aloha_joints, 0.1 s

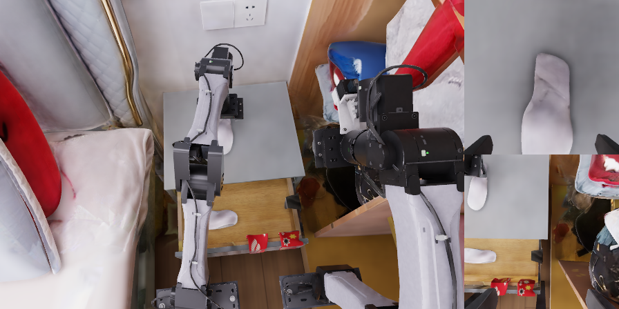R joints -2 74 96 -84 -1 -2, 269 -165 310, 46 1 -89, 1 -100 -1, 74. L joints -12 148 143 -79 0 -7, 505 55 55, 8 -1 -100, -9 -100 0, 86. Camera 44 54 844, 39 -2 -92, -10 -99 -2
[-0.206, 2.590, 2.492, -1.385, 0.005, -0.124, 0.94, -0.040, 1.291, 1.673, -1.460, -0.012, -0.040, 0.80]

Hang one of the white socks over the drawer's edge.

[-0.209, 2.680, 2.538, -1.389, 0.007, -0.120, 0.93, -0.040, 1.291, 1.673, -1.460, -0.012, -0.040, 0.82]
